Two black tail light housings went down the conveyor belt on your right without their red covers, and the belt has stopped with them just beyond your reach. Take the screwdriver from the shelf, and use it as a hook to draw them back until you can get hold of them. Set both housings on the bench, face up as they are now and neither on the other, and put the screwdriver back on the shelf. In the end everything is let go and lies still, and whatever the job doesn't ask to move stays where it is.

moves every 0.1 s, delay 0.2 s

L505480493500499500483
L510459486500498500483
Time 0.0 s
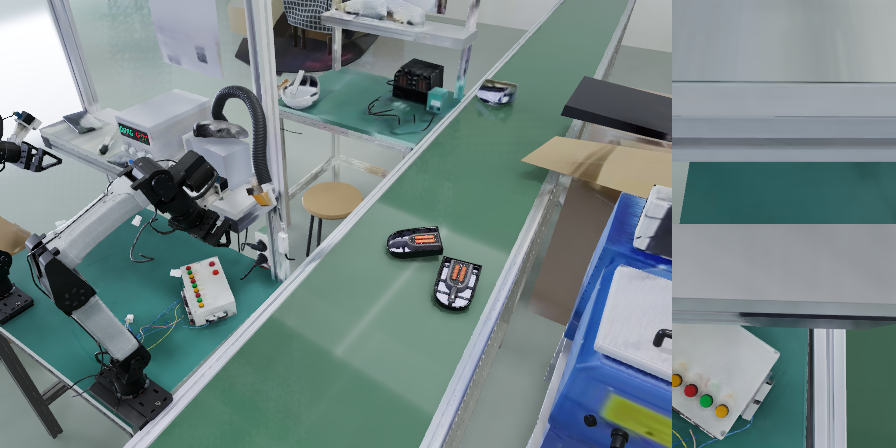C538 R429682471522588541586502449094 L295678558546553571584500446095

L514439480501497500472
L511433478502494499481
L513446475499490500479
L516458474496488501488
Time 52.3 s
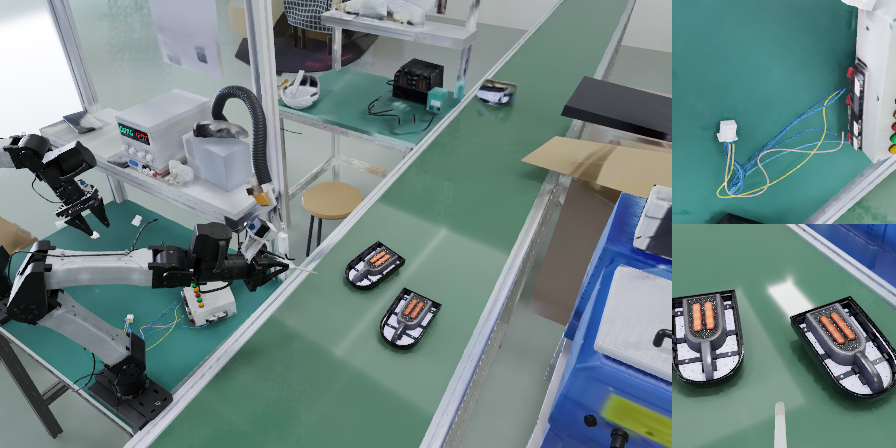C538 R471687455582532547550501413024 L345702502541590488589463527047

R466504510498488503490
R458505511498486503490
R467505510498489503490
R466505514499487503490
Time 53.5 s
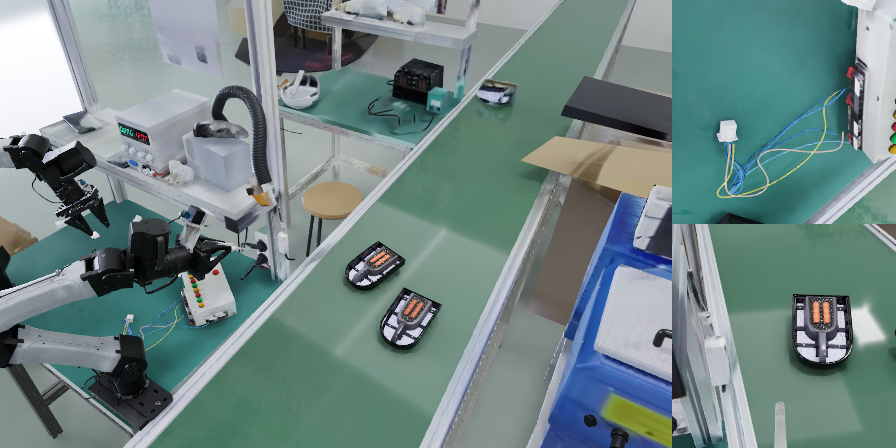C538 R438679461566525570573500431024 L345702502541590488589463527047

R468507511495489502490
R459506514495487501490
R471503508496491500490
R472500505496493499490
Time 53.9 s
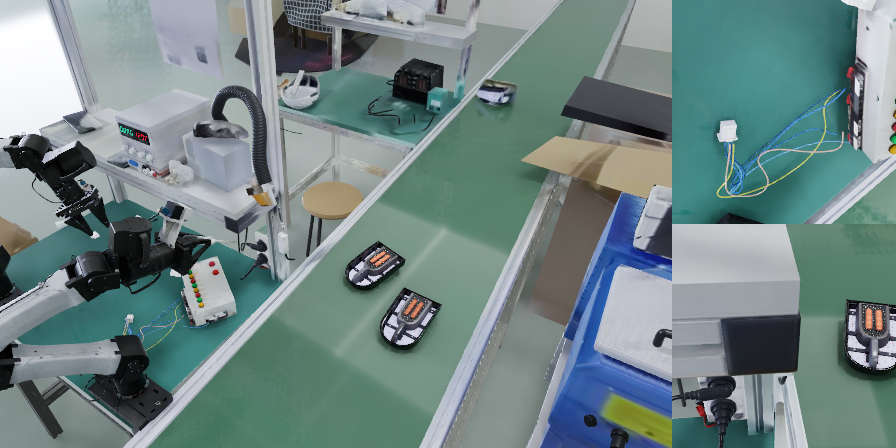C538 R425678464556524579582498442024 L345702502541590488589463527047

R472499505495494498490
R461497509495490497490
R474495503496495498490
R480496500496499497490
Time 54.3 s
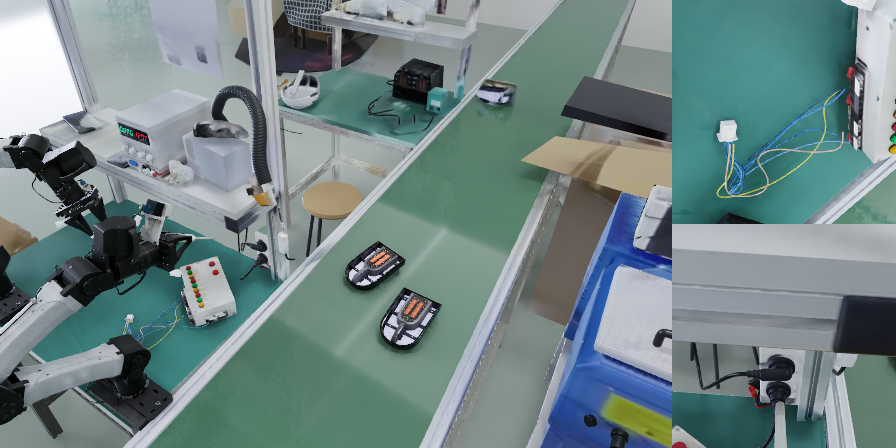C538 R412678468544526586589495455024 L345702502541590488589463527047

R480497500495500496490
R467496504495494495490
R483495499496500496490
R490496499495504495490
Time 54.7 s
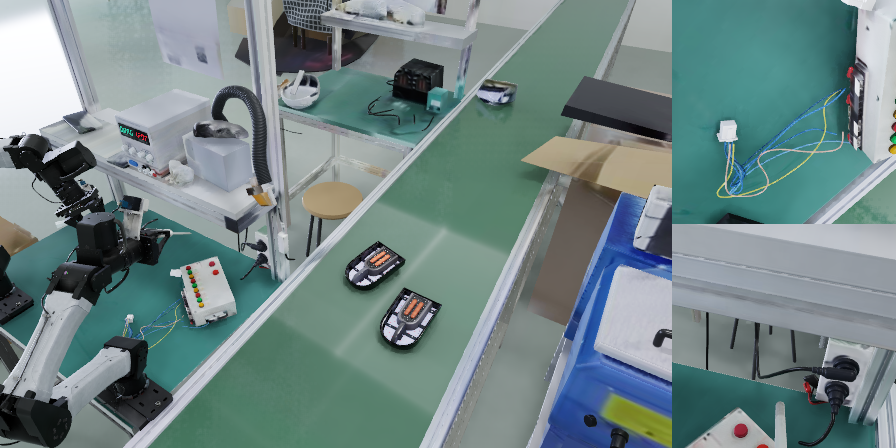C538 R399678471531527591595491470024 L345702502541590488589463527047

R486499502493503493490
R470499507492496492490
R482500505494500493490
R485499504495502493490
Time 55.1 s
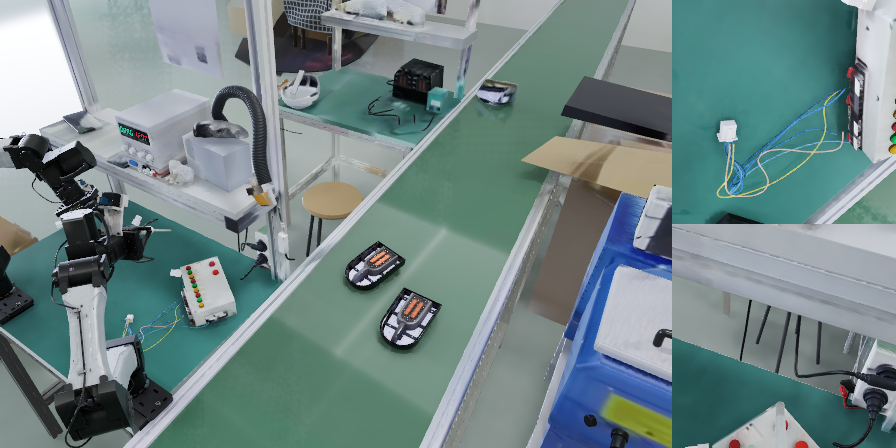C538 R388676471522529593597487481024 L345702502541590488589463527047

R481498503495500492490
R466496505494494492490
R476498505495497493490
R477500505495497492490
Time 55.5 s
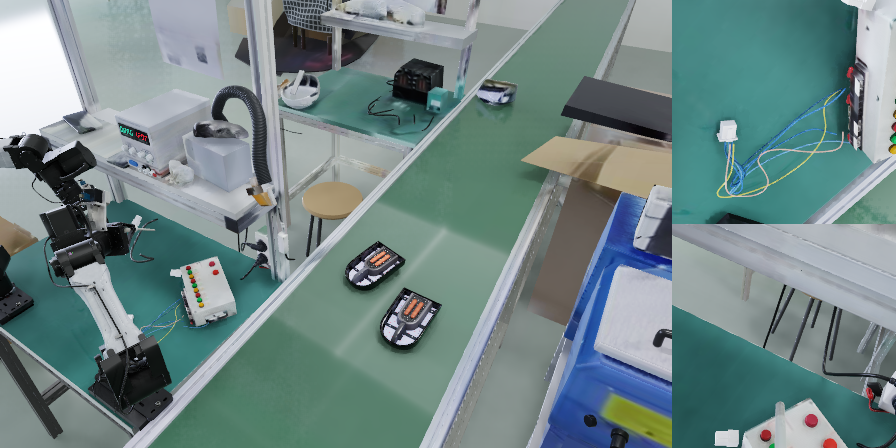C538 R378676473516533593598481490024 L345702502541590488589463527047

R474499505495495492490
R463496506495491491490
R472498506496494492490
R472500506495493492490
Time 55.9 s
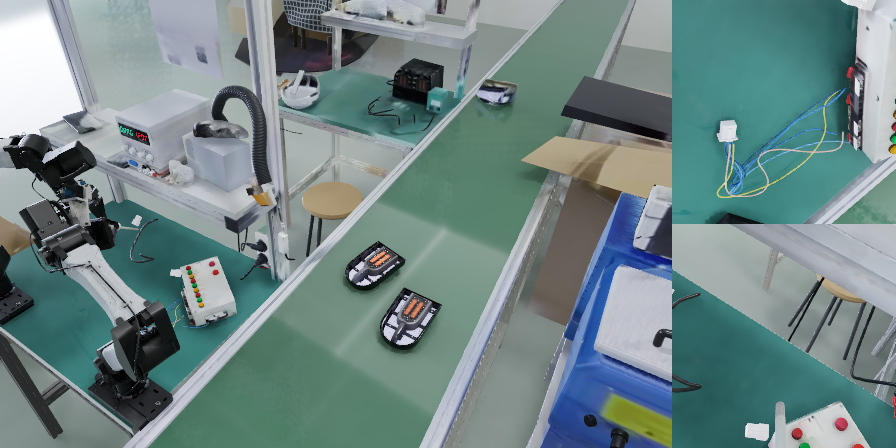C538 R368676475510537592597475500024 L345702502541590488589463527047

R469498505495492492490
R459496506495489491490
R467497504496491493490
R466505508494490491490
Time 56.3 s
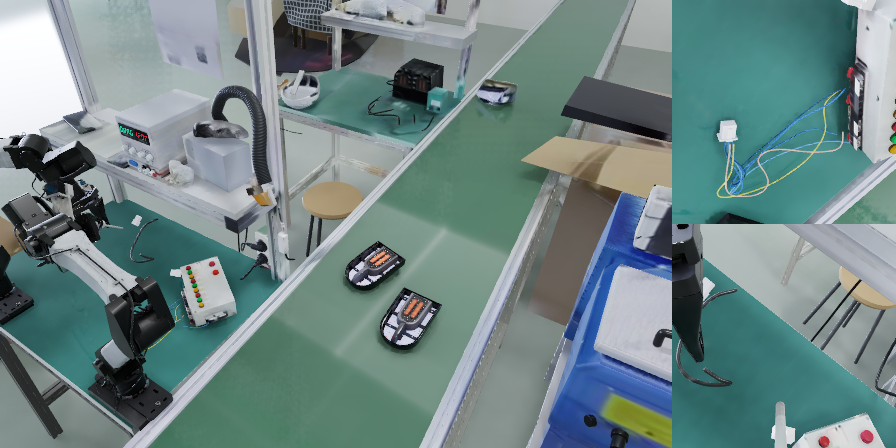C538 R358676477504541591595470509024 L345702502541590488589463527047

R464507511494488491490
R462503511495487492490
R470508516496490494490
R481512518497493496490
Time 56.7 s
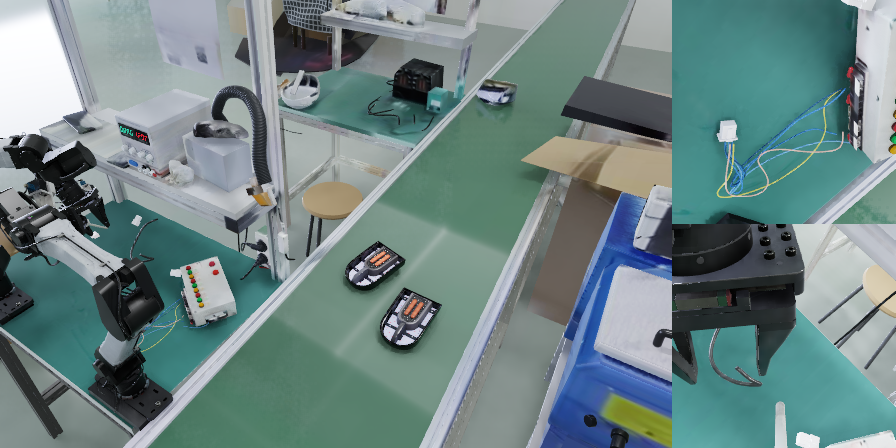C538 R348677479499546589591464520024 L345702502541590488589463527047

R489513519499495497490
R491513515499496497490
R490514512499496497490
R491512512499497497490
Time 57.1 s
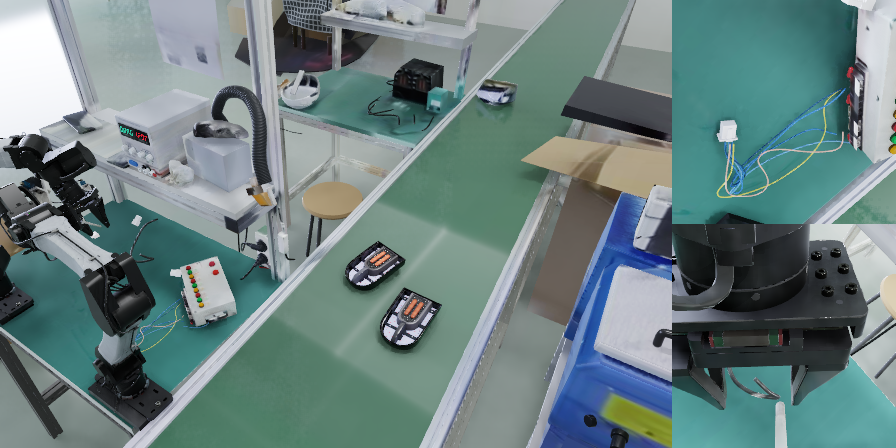C538 R344680484496548588589463525024 L345702502541590488589463527047

R493514512499497497490
R494514511498498497490
R494513510498498497490
R494512510499498497490
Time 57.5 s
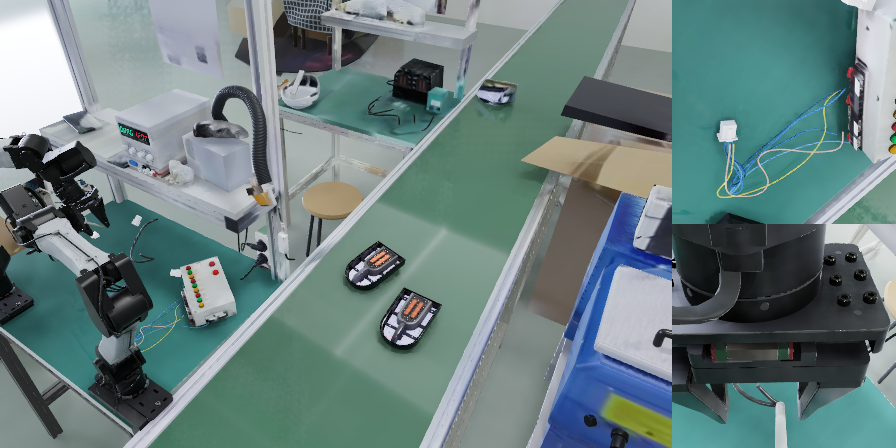C538 R343682487494547588589463526024 L345702502541590488589463527047

R494513510498498497490
R494513508498498497490
R494510506498498497490
R494509504498498497490
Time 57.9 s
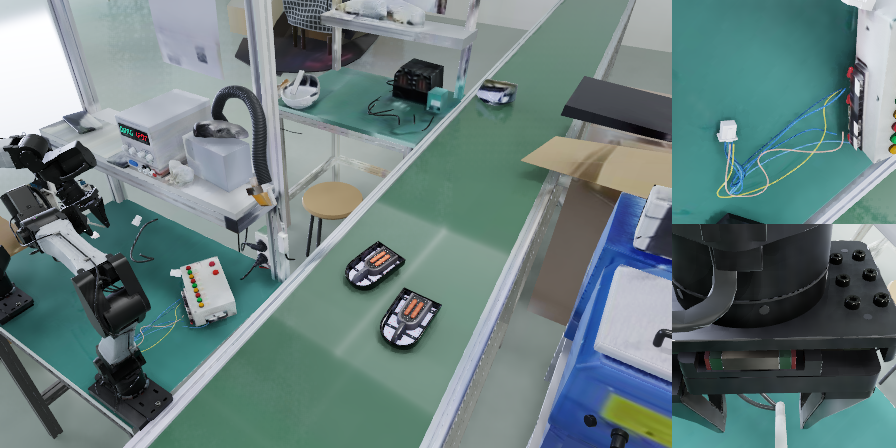C538 R343684489494547588589463526024 L345702502541590488589463527047

R495508504498498497490
R496508504498498496490
R496509503498499496490
R496509503498499496490
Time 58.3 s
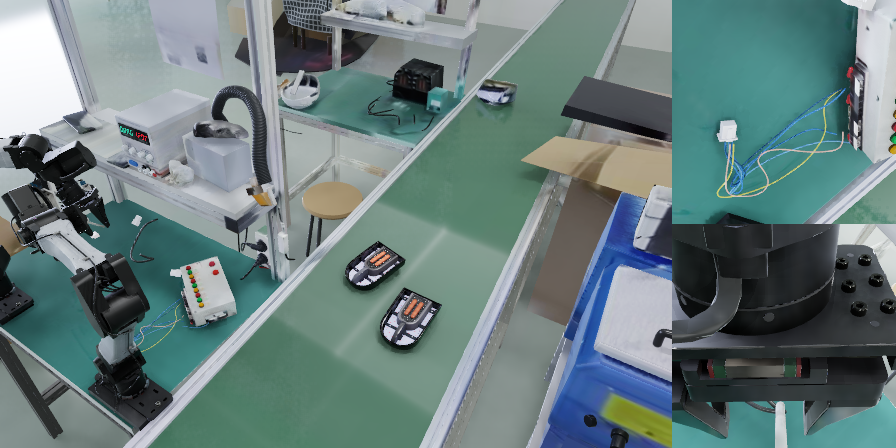C538 R343684489493547588589463527024 L345702502541590488589463527047

R496509503498499497490
R496509503498499496490
R496509503498499496490
R496509503498499496490
R496509503498499497490
R496509503498499497490
R496509503498499496490
R496508503498499496490
R496508503498499496490
R496508503498499497490
R496508503498499496490
R496508503498499496490
R496508503498499497490
R496508503498499497490
R496508502498499497490
R496508503498499496490
R496508503498499496490
R496508503498499496490
R496508503498499497490
R495509503498499497490
R494509504499499497490
R495508503
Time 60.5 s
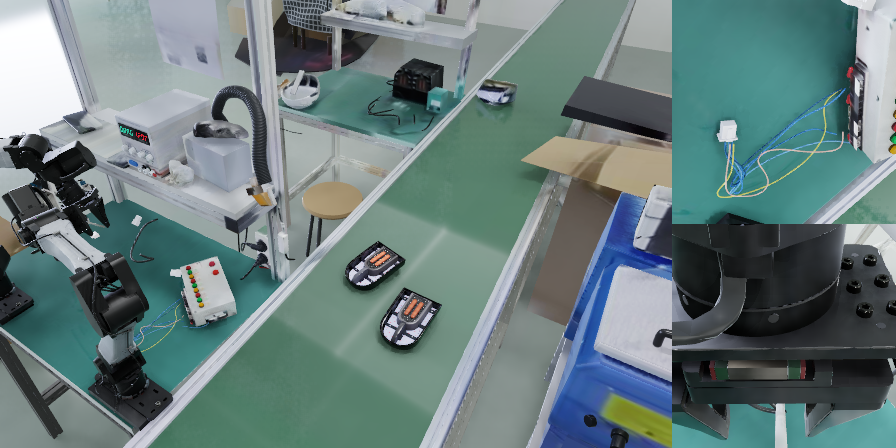C538 R342685490493548588589462527023 L345702502541590488589463527047

R495507503
R496506502
R496505502
R497505501
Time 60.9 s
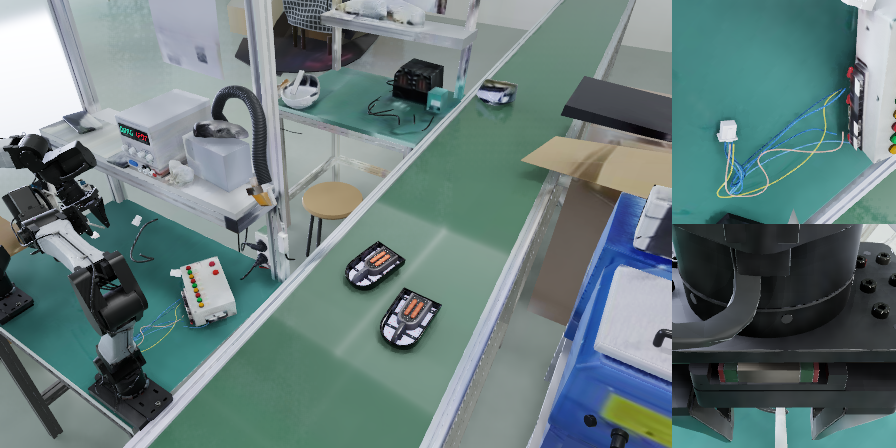C538 R342685490493548588588462527023 L345702502541590488589463527047

R497505501
R497505501
R498505502
R498505502
R497505501
R497505501
R497505501
R498505502
R497505501
R497505501
R497505501
R498505502
R498505501
R497505501
R497505501
R497505501
R498505501
R498505501
R498505501
R498504501
R498504501
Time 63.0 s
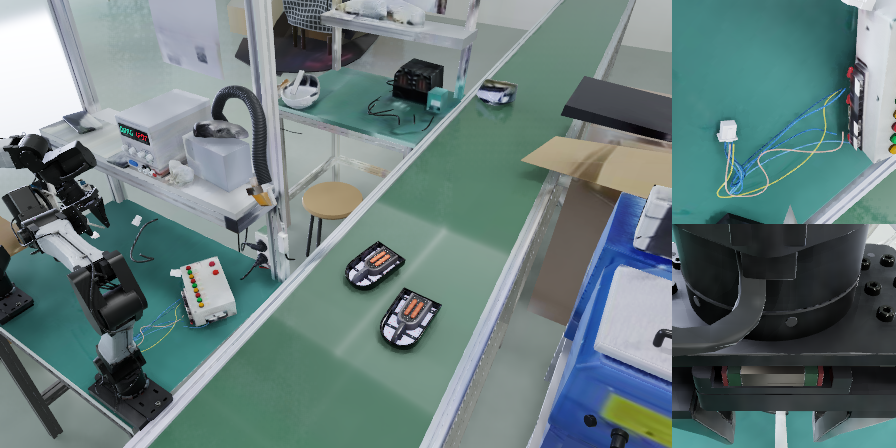C538 R342686490493548588588462528023 L345702502541590488589463527047

R499504501 L500500500500500500460
R499504501 L500500500500500500460
R499504501 L500500500500500500472
R499503501 L499501499499500500489
R499503501 L499501499499500500490
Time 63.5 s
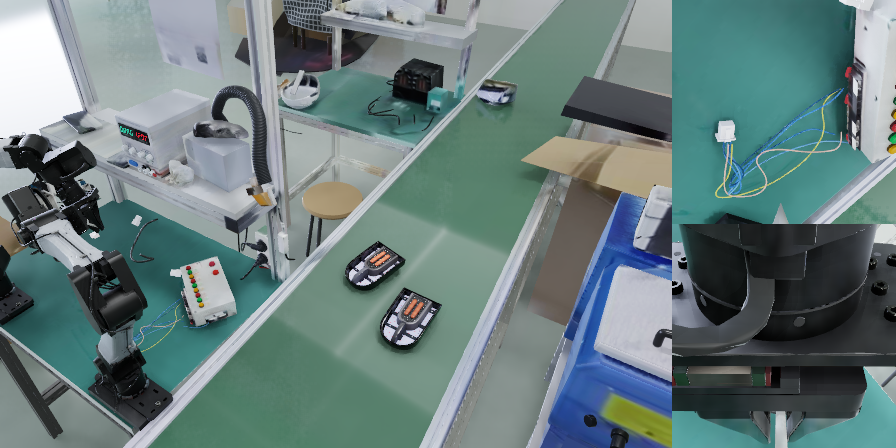C538 R341686490493548587588462528023 L345702502541590489589463527011

R500503501 L499501499500500500490
R500503501499500498525
R500503501499500498525
R499503501499500498522
R499503501
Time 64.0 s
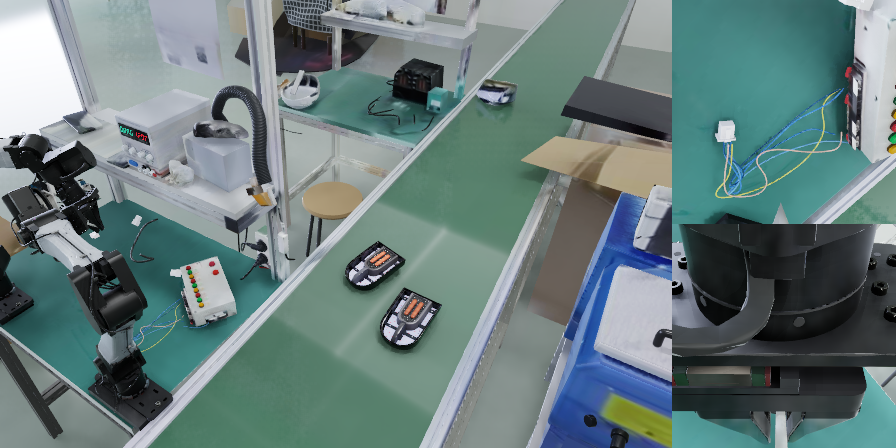C538 R341686490493548587588462528036 L345702502541590489589463527011

R499502500
hold
R502495487
R504488474500501499500
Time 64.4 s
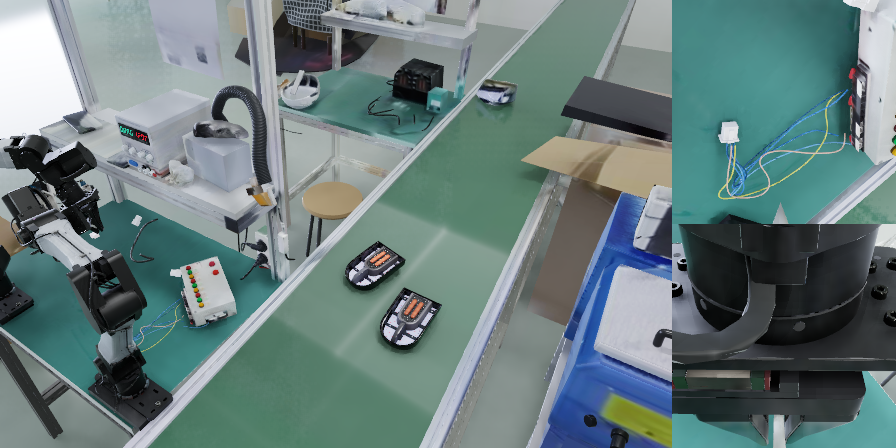C538 R341686491493548587588461528047 L345703502541591488589463527011

R507481462
R510480470501503501500
R528487479501509503500 L496497503504504500490
R542499484500514503500 L492496505508507500490
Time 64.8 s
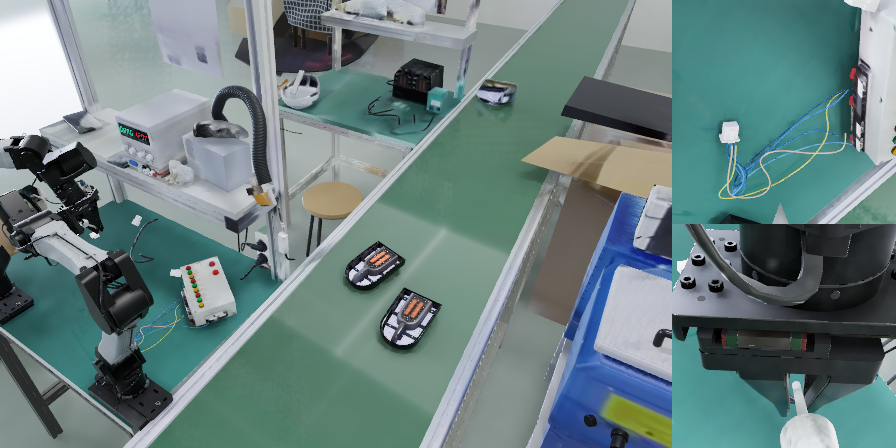C538 R339684483491548587587461531047 L345703502541591488589463527011

R549505483500516504500 L488495507512510500490
R554510485501518504500 L485494507514512501490
R555514488500519504500 L484495508514512502490
R555516490500519504500 L483498507515513503490
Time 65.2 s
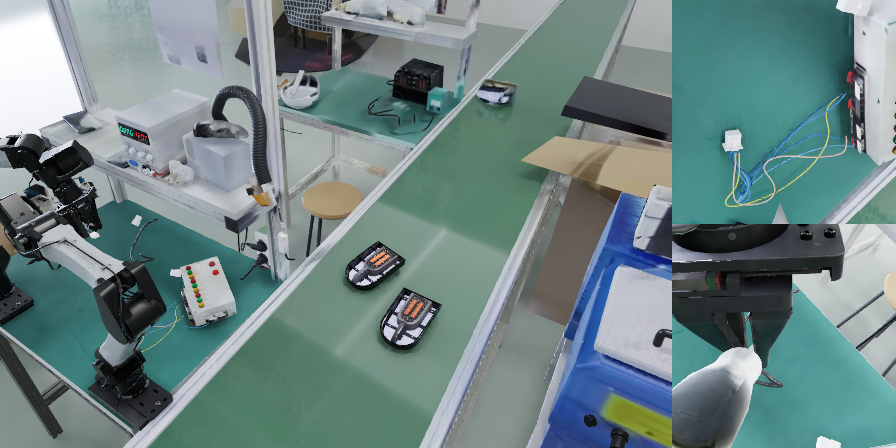C538 R348681478495546589592467522047 L343701503542590492590460520011

R539512493500514503500 L487500505511510503490
R538511492500513503500 L487500505512511503490
R540511492500513504500 L487499506513511504490
R548514491500515504500 L485499507514512504490
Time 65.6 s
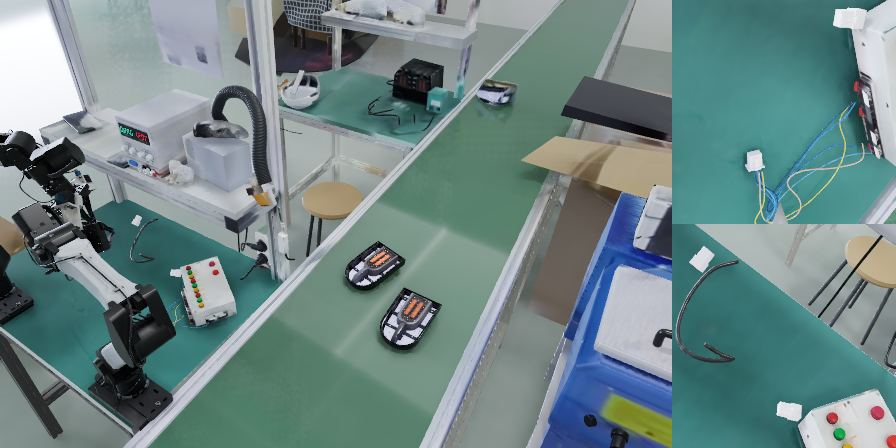C538 R363684476507545589596473506047 L340699505542591499591459507011

R535512492500511503500 L488499506511510503490
R530512492499509504500 L487499507512510503490
R531513493499509504500 L486499507513511504490
R539516492499512505500 L485499508514512504490
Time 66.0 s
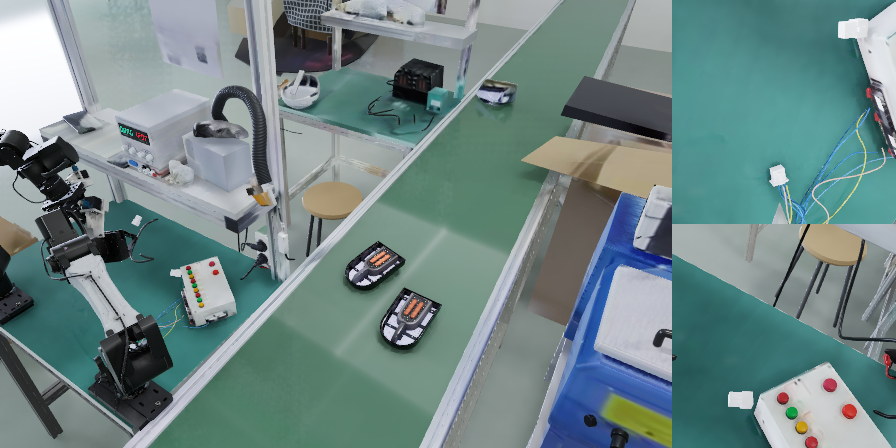C538 R376686474518542589597479490047 L337698507541591505591459494011

R527511493499507504500 L488499506511510503490
R523509495500504505500 L488499507512510503490
R524511496499504505500 L488499508513511504490
R534513494500507506500 L486498508515512504490
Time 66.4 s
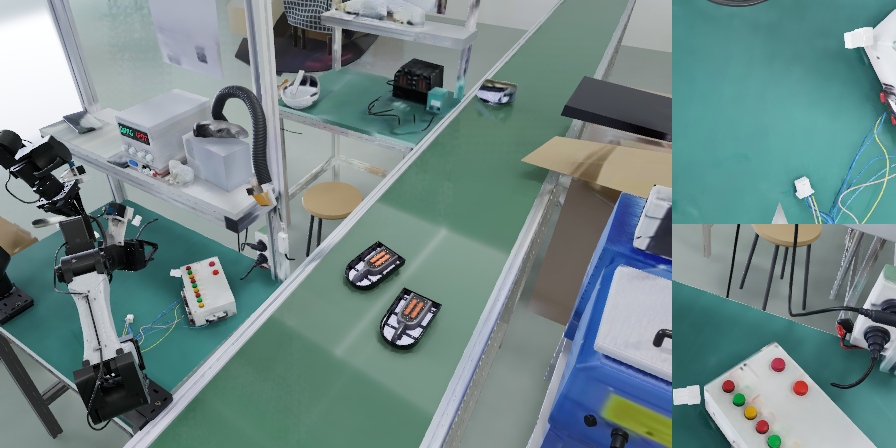C538 R389689471530543585595484474047 L333697508541591511590461482011

R518509497500502505500 L489499507512509503490
R515508499501499505500 L488497507513509503490
R515508501501498506500 L488495509514510504490
R530510496501504506500 L487493510515511504490
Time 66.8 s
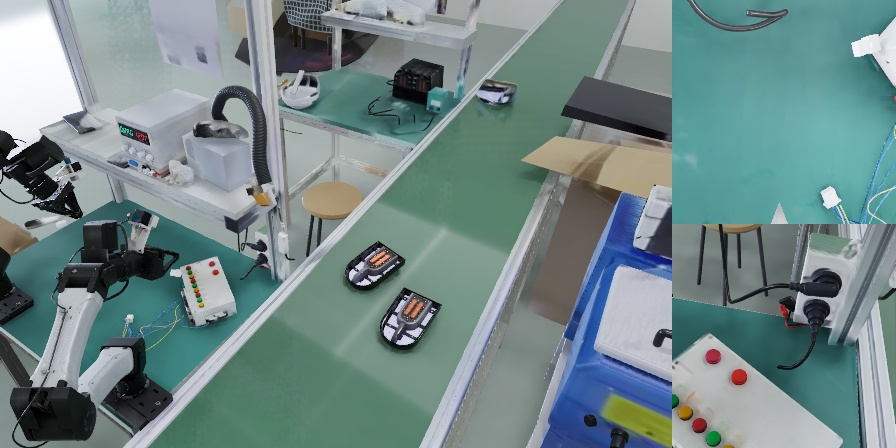C538 R402693469541544580591489459047 L330696510542589517589464470011

R515506500501499504500 L490496509512509504490
R512506503502496504500 L489490510513509504490
R515507505502497505500 L488486513515509504490
R531510499501503505500 L487479515517509504490
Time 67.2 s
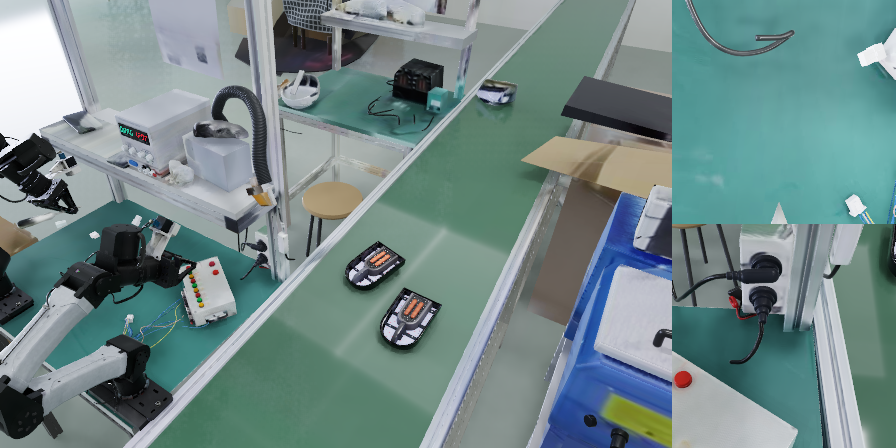C538 R413695465549546574585493448047 L327693512543587523586469459011

R520508503501500504500 L490479513514507502490
R519506504501498504500 L492469515514505501490
R522504502502500503500 L491464517514504501490
R534506497501505503500 L490456521516504501490
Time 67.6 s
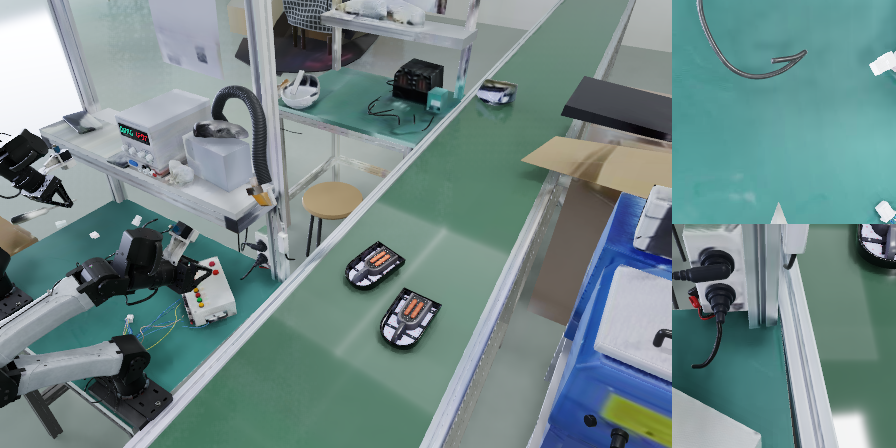C538 R423698463553548569580497440047 L324689514543585530583476449011

R523504500501502502500 L492469517513503502490
R523504500501501502500 L492471517513503504490
R527503498501503501500 L491471518513503505490
R537505494501506502500 L491460521515502504490
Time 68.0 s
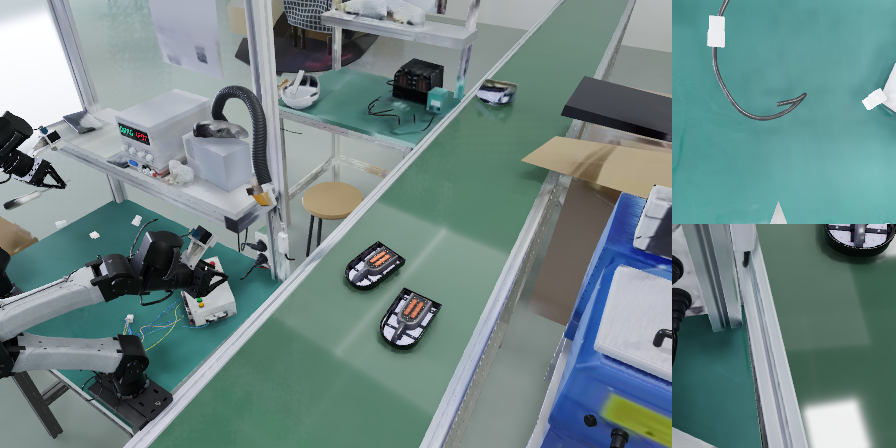C538 R433700461557551565575499434047 L322677518547579538580479444011

R527502497501504501500 L492469517513502503490
R528499498501503500500 L493470517513502504490
R531495498501504499500 L492471520513502505490
R540495495500507499500 L493462524515502504490
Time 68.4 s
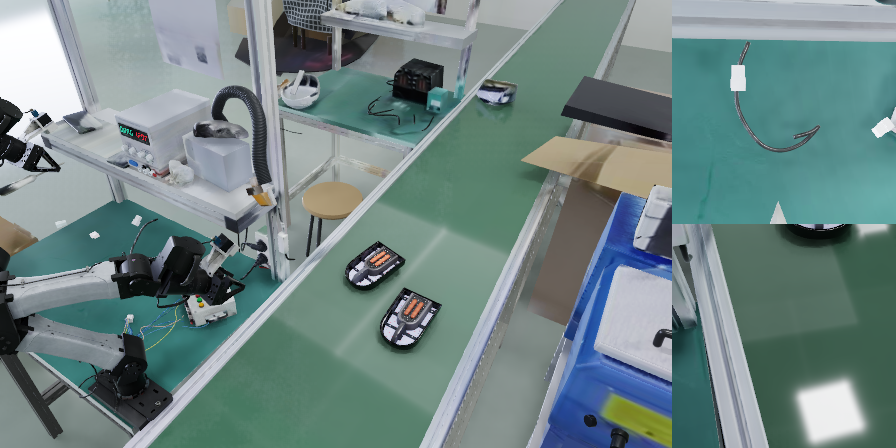C538 R444705458560555558569502428047 L320666522548575546579486441011

R531493498501505498500 L495471519512502503490
R532495501500504498500 L500476523511503503490
R536494502500505497500 L505480530510503504490
R546498503500507499500 L510476537511504503490
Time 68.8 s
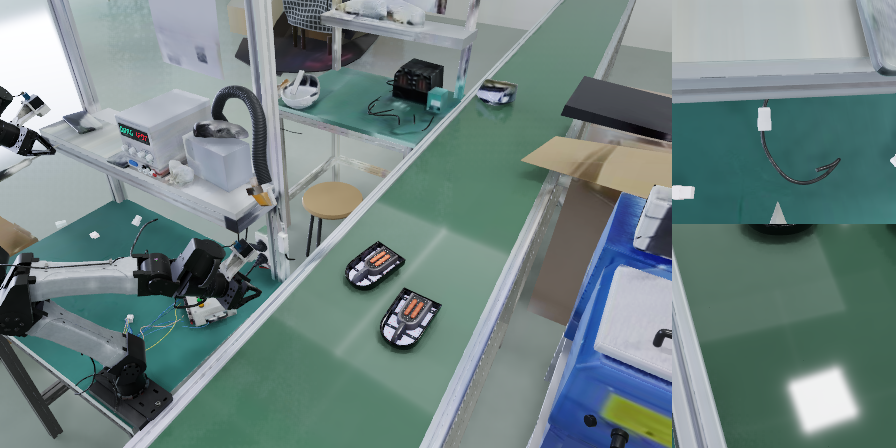C538 R454708457562558553564502423047 L318656528548569554579492439011

R535498501500506499500 L512480526508506501490
R534497506500505498500 L519486527507507500490
R535497511500504498500 L523487530506507498490
R542501517500504499500 L528487540506505497490
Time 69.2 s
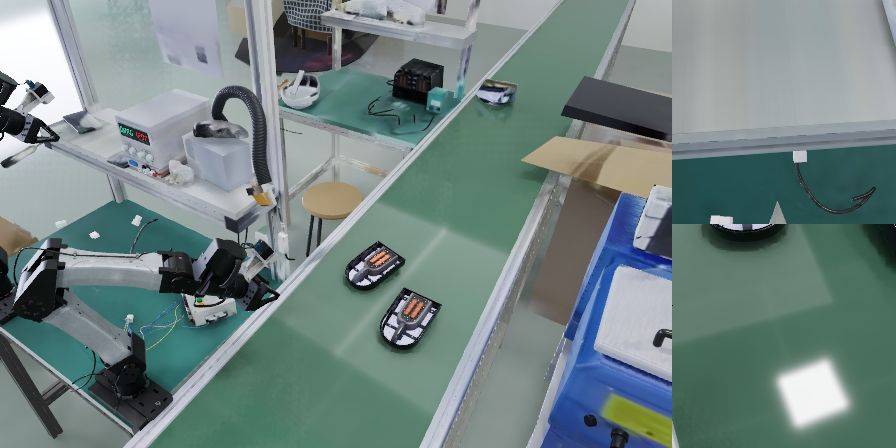C538 R464711457564560548560501420047 L318652537545568558580499439011

R531501514501503500500 L527488532506505497490
R527502519501502500500 L528489532506506496490
R528501524501500499500 L527488534506505495490
R533505532500499500500 L528486542506504495490
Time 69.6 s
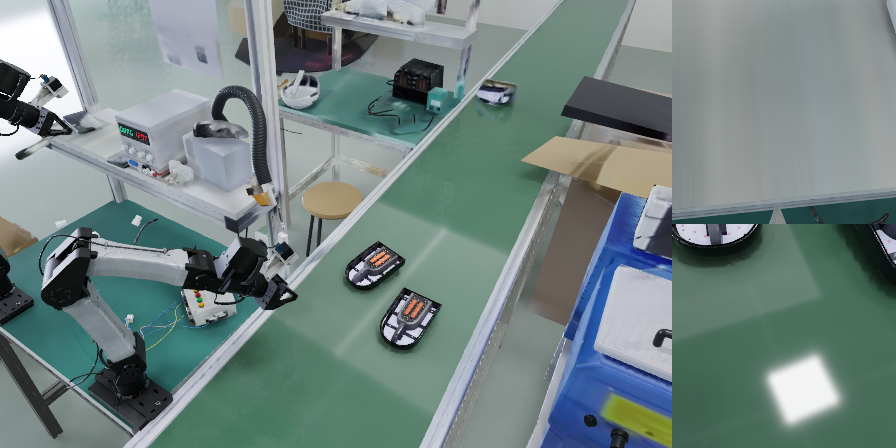C538 R475714460565562545557500418047 L323652547545567558578501438011

R525505524 L525488534506504495490
R522506525500499501500 L527490534506505496490
R523505528 L526489535506505496490
R528508536501498501500 L528488543506504495490
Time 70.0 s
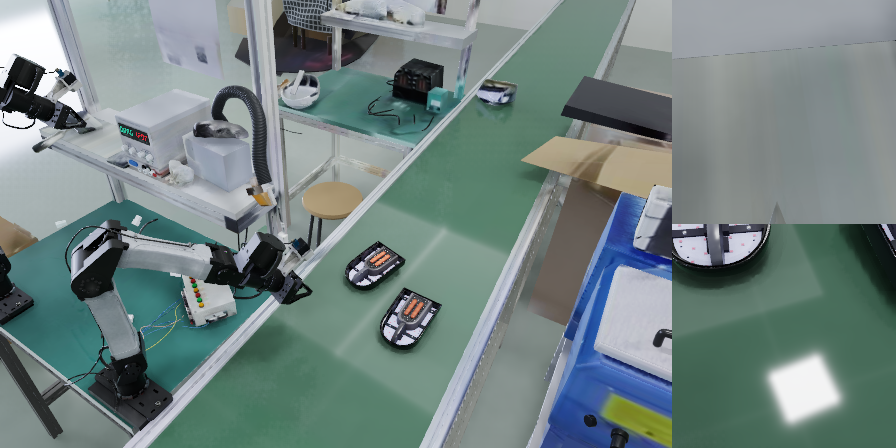C538 R483718468563563545558500418047 L328652557547566559578500437011

R520508528 L524490535506503496490
R519509526500498502500 L524495533504503497490
R521508528500498502500 L524495532504504497490
R526511536500497502500 L526495538505503497490
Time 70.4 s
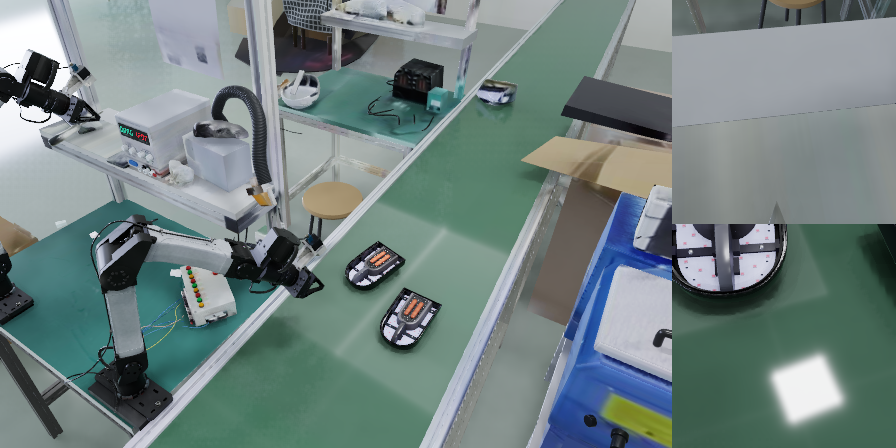C538 R490722476562564545559500420047 L334652567549564559577500436011

R517512528499497503500 L520500530503503499490
R515516527499498504500 L519508523501503501490
R517515528499498504500 L516512516500503501490
R523517535499497504500 L515517515499502503490
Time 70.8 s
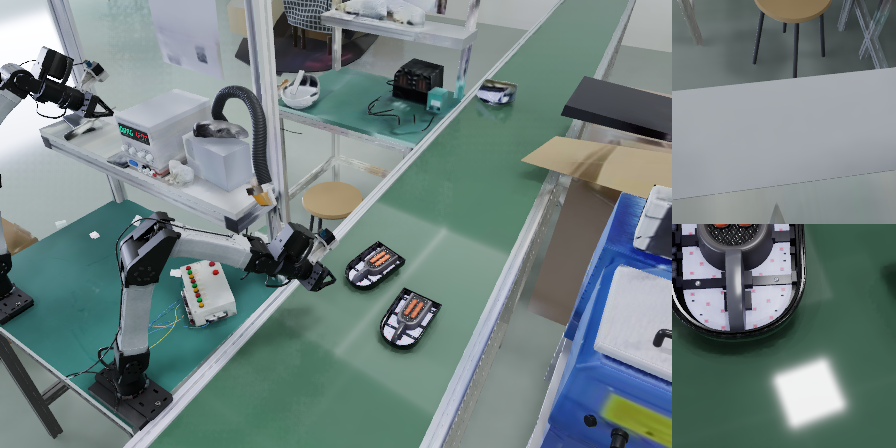C538 R497724485560565547562499421047 L340652576550563559576500435011

R514518527498497505500 L513514513
R510519523498498506500 L515517514499502502490
R508518520497498506500 L514515512499502502490
R512516522498498505500 L513513510499501502490
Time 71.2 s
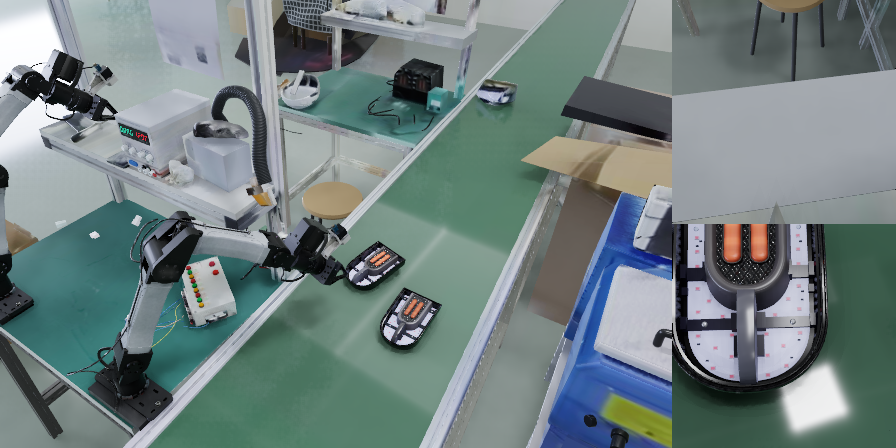C538 R504728493559565548564499423047 L342657578549566557576500435011

R509518521498498505500 L513513511
R504518517498498506500 L511512510499501502490
R502517514498498506500 L510509508
R501514512498499505500 L510508508
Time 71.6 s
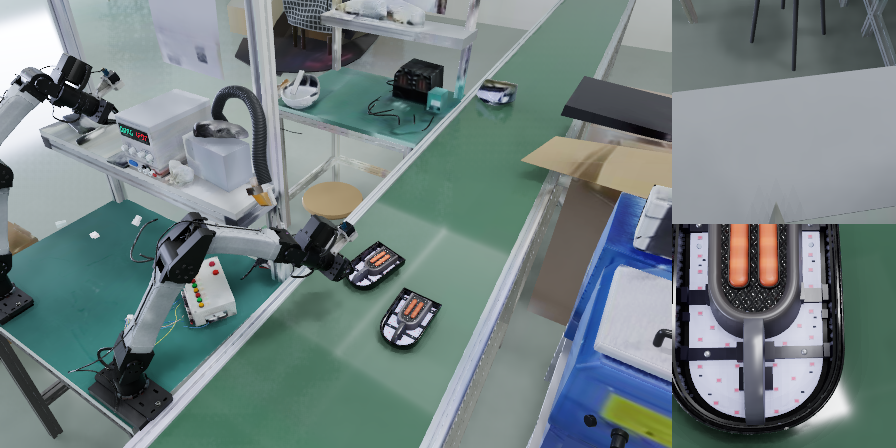C538 R509730499558566548565499424047 L344660580547568555576500435011

R498512509498499505500 L508509506
R496511506498499505500 L508510505500502501490
R495510504499499504500 L507510505500502501490
R496510504499499504500 L507501504502501499490
